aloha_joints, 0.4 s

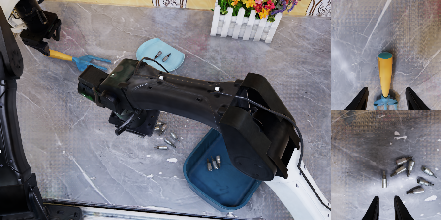R joints 65 133 112 -66 14 78, 239 96 65, 26 -6 -96, -25 -97 -1, 22. L joints 12 141 126 -70 3 -64, 492 403 59, 11 -3 -99, 97 -23 11, 55. Camera -118 -4 726, 52 5 -85, 9 -100 -1
[0.208, 2.461, 2.206, -1.214, 0.058, -1.121, 0.60, 1.126, 2.316, 1.958, -1.152, 0.248, 1.366, 0.24]

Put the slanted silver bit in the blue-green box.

[0.208, 2.461, 2.206, -1.214, 0.058, -1.121, 0.61, 1.129, 2.371, 1.936, -1.079, 0.248, 1.357, 0.25]
